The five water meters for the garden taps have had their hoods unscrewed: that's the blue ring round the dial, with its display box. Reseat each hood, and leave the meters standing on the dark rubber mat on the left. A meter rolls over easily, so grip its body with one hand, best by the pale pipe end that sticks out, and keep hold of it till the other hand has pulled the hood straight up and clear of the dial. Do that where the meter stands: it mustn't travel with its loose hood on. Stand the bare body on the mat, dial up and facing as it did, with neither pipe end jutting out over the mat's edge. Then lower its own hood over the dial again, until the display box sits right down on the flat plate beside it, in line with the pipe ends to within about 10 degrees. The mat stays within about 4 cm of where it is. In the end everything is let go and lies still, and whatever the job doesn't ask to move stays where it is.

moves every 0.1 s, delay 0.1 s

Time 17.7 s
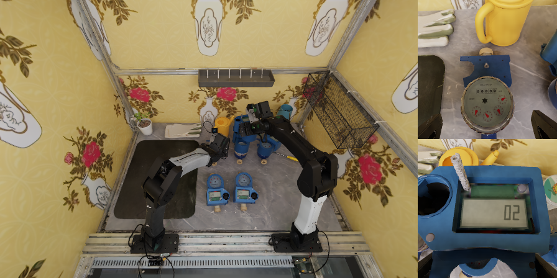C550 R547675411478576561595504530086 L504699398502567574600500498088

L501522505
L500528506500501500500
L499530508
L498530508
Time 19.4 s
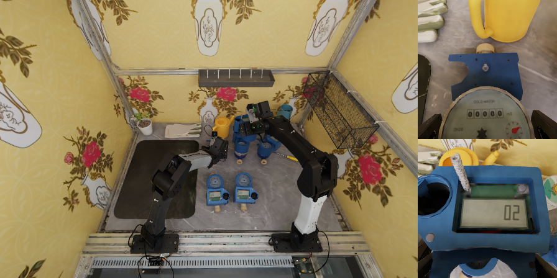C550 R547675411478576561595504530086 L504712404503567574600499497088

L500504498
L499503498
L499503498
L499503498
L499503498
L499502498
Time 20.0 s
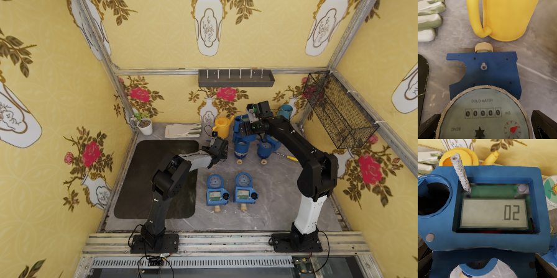C550 R547675411478576561595504530086 L505712404503567574600499497088

L499502499
hold
hold
L500500499500500500470
L500500499500500500470
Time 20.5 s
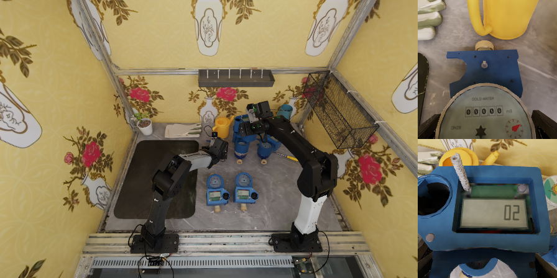C550 R547675411478576561595504530086 L504713404503567574600499497083

L500500500500500500481
L500500500500500500481
L500500500500500500481
L500494499
L500489498
L499476497
L498464495
L497449493
L496434492
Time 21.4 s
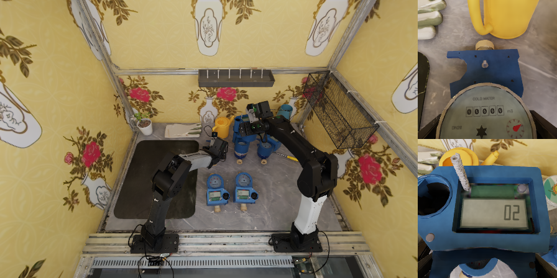C550 R547675411478576561595504530086 L504713403503569573600500497078

L495426494
L497417499507499497490
L501420506511498494490
L505422512514498492490
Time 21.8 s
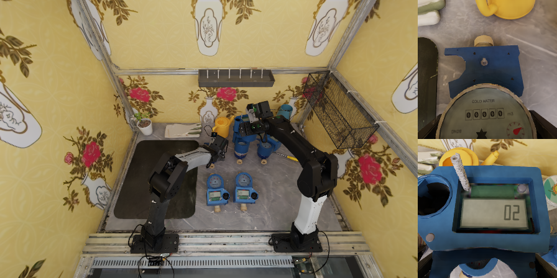C550 R547675411478576561595504530086 L501711397499577563600506494078

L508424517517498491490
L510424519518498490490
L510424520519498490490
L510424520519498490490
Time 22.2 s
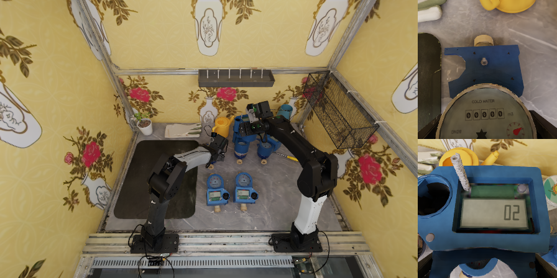C550 R547675411478576561595504530086 L500711396498579561599508494078

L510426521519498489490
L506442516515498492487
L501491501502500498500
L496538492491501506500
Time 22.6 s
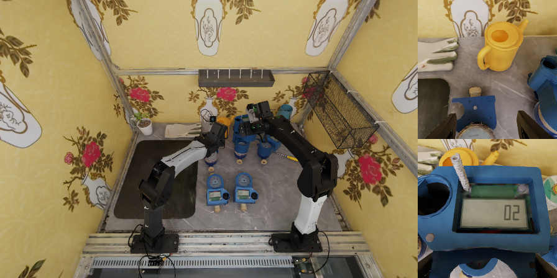C550 R547675411478576561595504530086 L504680404506559580600494497059

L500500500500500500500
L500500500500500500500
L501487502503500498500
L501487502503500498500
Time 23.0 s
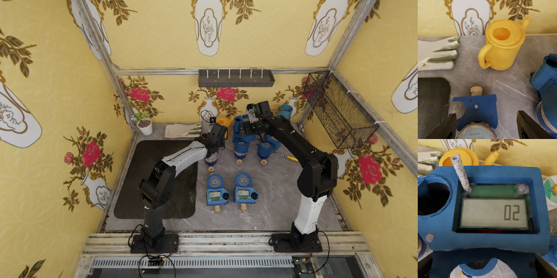C550 R547675411478576561595504530086 L503683404505561579600495498059

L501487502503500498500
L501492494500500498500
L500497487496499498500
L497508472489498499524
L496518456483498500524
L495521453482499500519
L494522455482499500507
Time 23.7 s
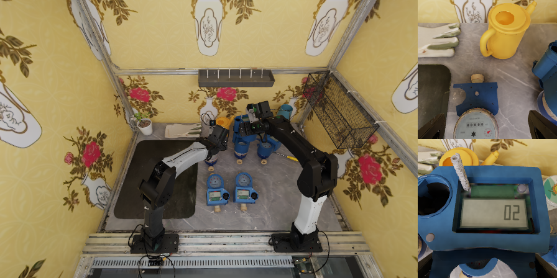C550 R547675411478576561595504530086 L503688398502568573600496501083

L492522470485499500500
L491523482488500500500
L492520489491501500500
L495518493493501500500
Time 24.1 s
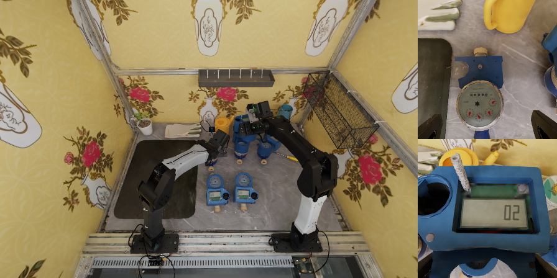C550 R547675411478576561595504530086 L501694390500576565600498502088

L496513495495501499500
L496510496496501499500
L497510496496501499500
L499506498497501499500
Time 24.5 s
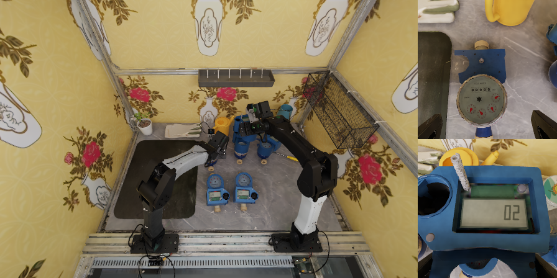C550 R547675411478576561595504530086 L500697389500578563600498502088

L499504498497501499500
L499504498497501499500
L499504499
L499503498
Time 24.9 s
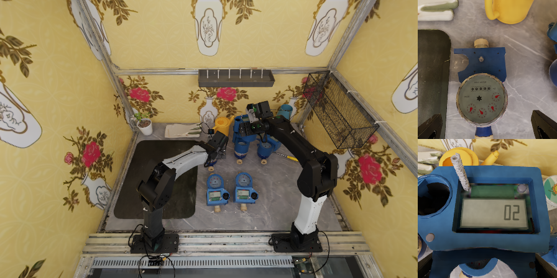C550 R547675411478576561595504530086 L500697389501579562600497502088

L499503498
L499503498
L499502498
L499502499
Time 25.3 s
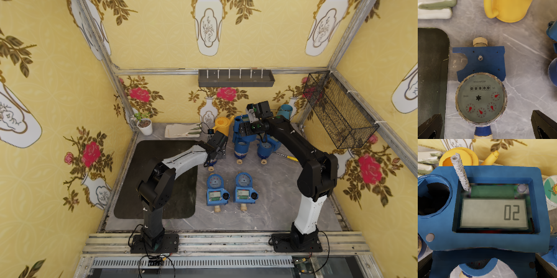C550 R547675411478576561595504530086 L500698389502579561600496501088

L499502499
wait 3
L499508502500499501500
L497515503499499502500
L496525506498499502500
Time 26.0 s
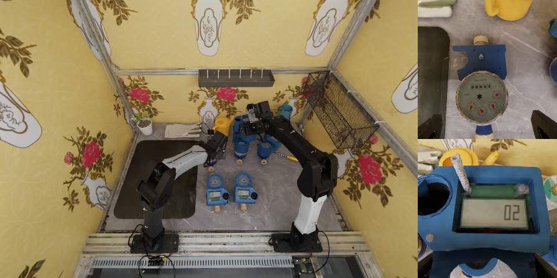C550 R547675411478576561595504530086 L500699388502580560600497501088

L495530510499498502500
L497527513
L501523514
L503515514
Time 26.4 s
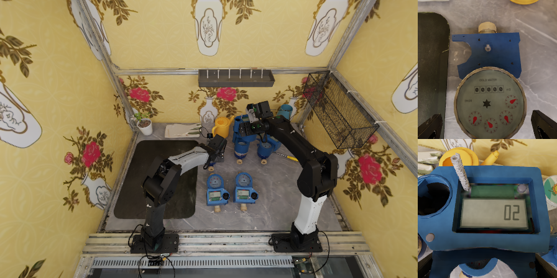C550 R547675411478576561595504530086 L498708389498582557600501503088

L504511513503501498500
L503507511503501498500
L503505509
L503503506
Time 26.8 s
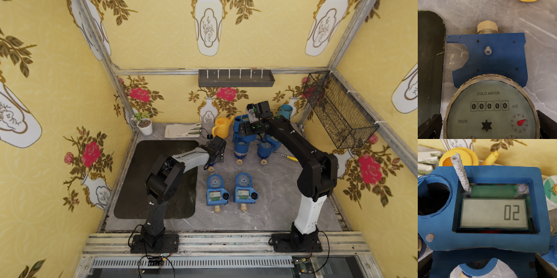C550 R547675411478576561595504530086 L498713392498582557600501503088

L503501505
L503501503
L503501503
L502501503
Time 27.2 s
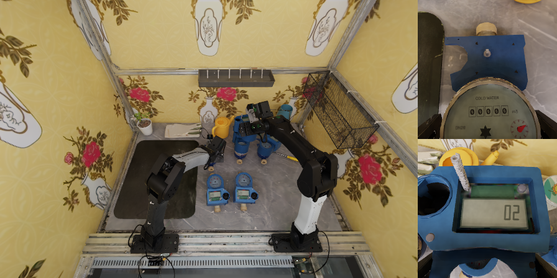C550 R547675411478576561595504530086 L498713393498581558600500503088

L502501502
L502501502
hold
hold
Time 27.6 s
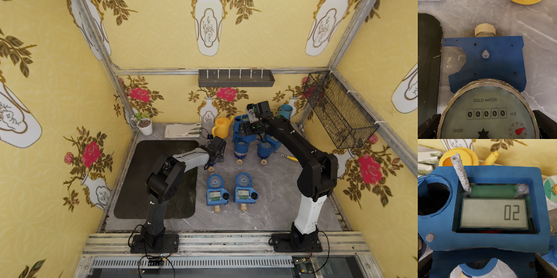C550 R547675411478576561595504530086 L499714393499581558600499502088

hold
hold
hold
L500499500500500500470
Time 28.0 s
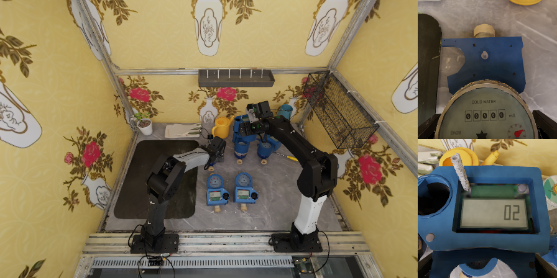C550 R547675411478576561595504530086 L499714394499581559600499502088

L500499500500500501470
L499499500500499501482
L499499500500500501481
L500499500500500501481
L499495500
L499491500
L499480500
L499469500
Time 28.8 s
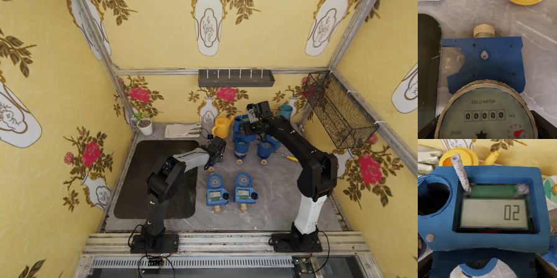C550 R547675411478576561595504530086 L499714394499581559600499502078

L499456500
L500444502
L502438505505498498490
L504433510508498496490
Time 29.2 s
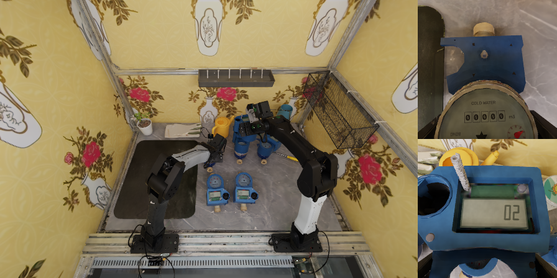C550 R547675411478576561595504530086 L497712390496586551600504500078

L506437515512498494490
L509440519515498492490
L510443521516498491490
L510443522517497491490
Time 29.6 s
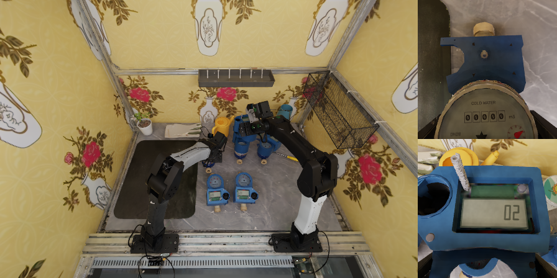C550 R547675411478576561595504530086 L496710388493589545600508500078

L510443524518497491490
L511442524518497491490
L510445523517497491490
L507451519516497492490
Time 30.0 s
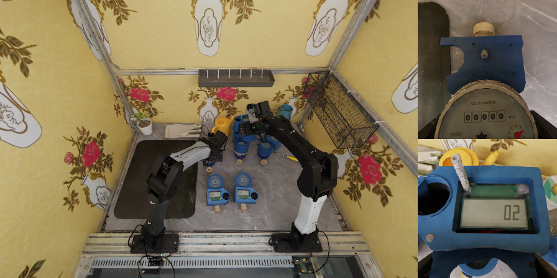C550 R547675411478576561595504530086 L497707389495588547600506500078

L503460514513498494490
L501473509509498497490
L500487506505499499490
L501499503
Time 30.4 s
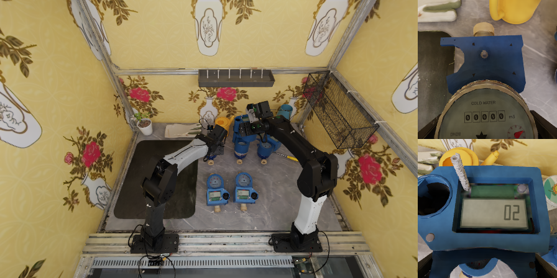C550 R547675411478576561595504530086 L499695393499582557600500502078

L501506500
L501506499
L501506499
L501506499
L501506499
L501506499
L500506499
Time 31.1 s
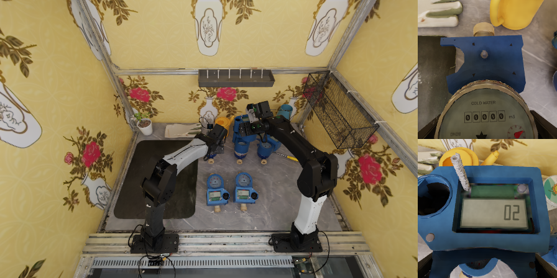C550 R547675411478576561595504530086 L499694394499581559600499503078

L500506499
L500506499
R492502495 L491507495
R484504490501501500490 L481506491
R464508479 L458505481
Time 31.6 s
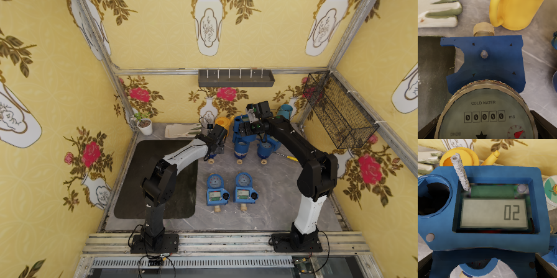C550 R546675410478576561595504530086 L498696394499581559600499503078

R449512469501502499490 L438495473500501501490
R440510463502503499490 L426483470502501499490
R439504463504505499490 L426477471505502497490
R442501466506507500490 L433479472506504496490
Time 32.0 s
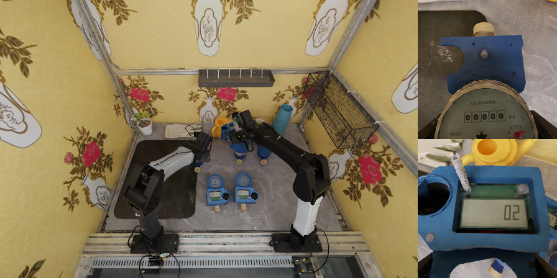C550 R526680400477578558594502534086 L477700383493583555600504506078

R446503469506509499490 L438488469504506497490
R447509470505510499490 L442497465502508498490
R446514472504510498490 L443501463500509498490
R446516471503510498490 L446502463500509497490
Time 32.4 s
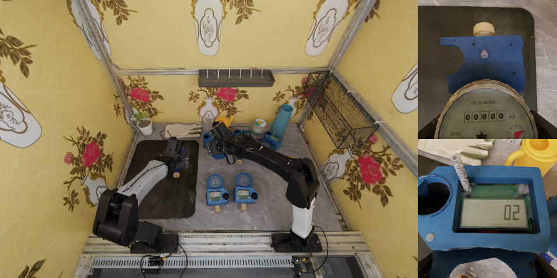C550 R503682386476575561594501535086 L451696372491581558599504509078

R449516469503510498490 L449501464500510497490
R454521466503509498490 L455502464500511497490
R458526465503509497490 L460505463500513496490
R463534464503509497490 L467507464499514495490
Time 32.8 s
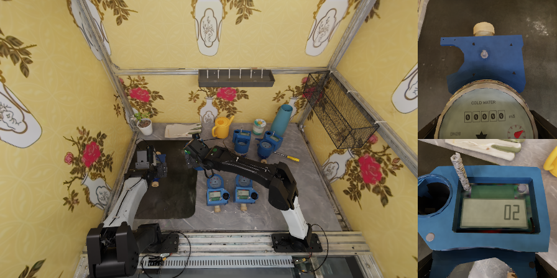C550 R480688373476574563594502534086 L427695359487580559599506514078

R466538466503509496490 L472508466499515495490
R474539468503508496490 L482507473500516494490
R479536472504508497490 L489505478502517493490
R489530479504508497490 L498504486503518492490
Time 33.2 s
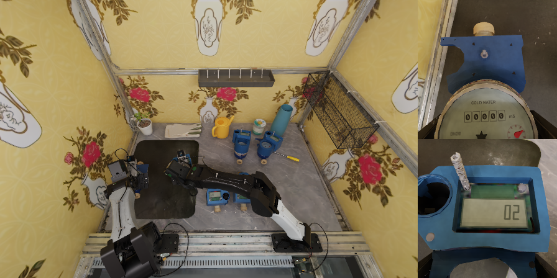C550 R465700360476574562594502534086 L410697347482581556598510517078

R493525486505508498490 L504504491505517491490
R500520496505507498490 L513508499506517490490
R504518502506507498490 L518512505506515489490
R507513507506506498490 L523514509506514488490
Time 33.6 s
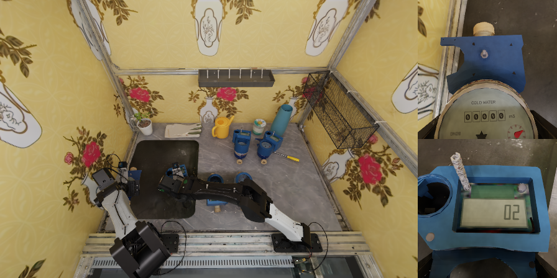C550 R459711351477575562595502532086 L401699339482582554598513513078

R509512508506506497490 L523511512507512488490
R511511506505505496490 L520504514508510488490
R513511505504504495490 L517499515509509489490
R514510505504504494490 L517498515509509489490
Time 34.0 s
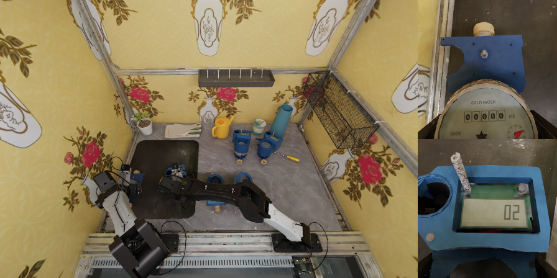C550 R457712351476573564595504531086 L403703338486584552599512509078

R514509505504504494490 L518497514509509489490
R514508505504504494490 L518498514509509489490
R514508505504504494490 L519498513509508489490
R512507504503503494490 L518497513508508489490
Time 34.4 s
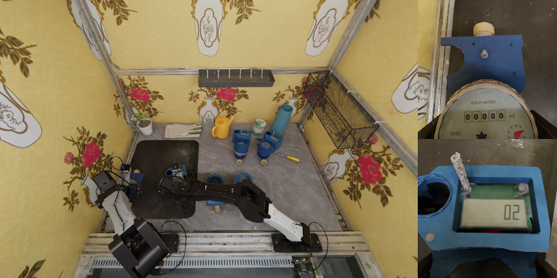C550 R458712352477573565595503530086 L402703339487583553599511508078

R509505503503502496490 L518497511508507490490
R507503502502501497490 L516497510507506491490
R505502500 L514495508506505493490
L512496507505504494490
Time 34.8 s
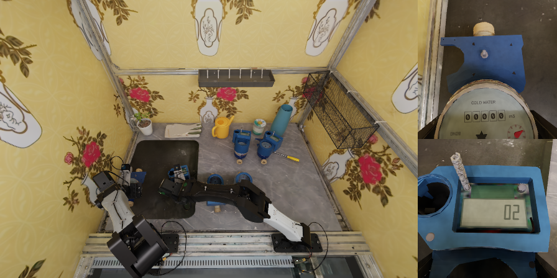C550 R461715352482572567596498528086 L404703340492582556600506505078

R499497500 L510497505504504495490
R499497500 L507498504503503496490
R499497499 L505499502502502498490
R499497499 L503500501
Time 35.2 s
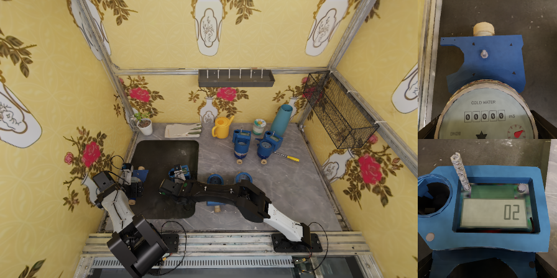C550 R461715353482572567596498528086 L406702342497580559600503502078

R499497499
R499497500
R499497499
R499497499
R499497500
R499497500
R499498500
R499498500 L499506500
R499498500 L499514499
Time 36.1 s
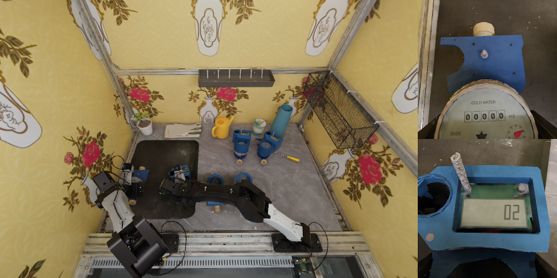C550 R461715353482572567596498528086 L407703342498580560600502502078

R499498500 L499520499
R499498500 L499523500
R499498500 L498520501
R499498500 L496516503
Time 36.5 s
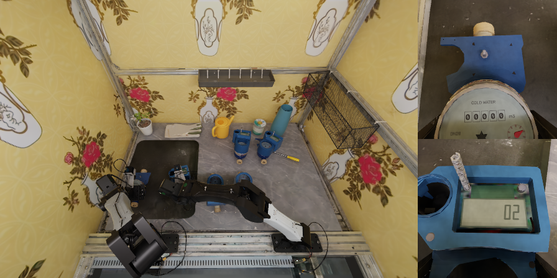C550 R461715353482572567596498528086 L408709341498581559600501502078

R499502500 L496511503
R499505500499500502490 L495509504
R499509499 L496509503
R500511499 L497509502
